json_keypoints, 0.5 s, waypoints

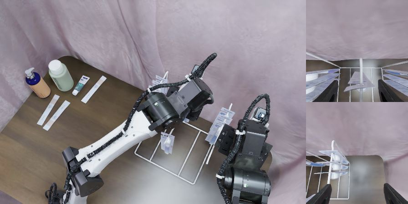R 391 -152 327, 70 0 -72, 0 -100 0, 79. L 450 35 291, 67 1 -74, -1 -100 -2, 63. Camera 64 -43 1063, 38 20 -91, 46 -89 0
{"right": {"points": [307.3, -152.0, 413.0, 390.9, -102.7, 326.7, 390.6, -202.1, 326.9]}, "left": {"points": [368.9, 34.3, 379.7, 449.4, -6.0, 290.2, 449.9, 77.0, 291.6]}}

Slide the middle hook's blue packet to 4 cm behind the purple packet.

{"right": {"points": [302.7, -153.2, 416.7, 387.4, -104.3, 331.3, 386.6, -203.7, 331.4]}, "left": {"points": [370.1, 33.5, 380.7, 452.2, -7.7, 293.0, 452.6, 75.2, 293.6]}}
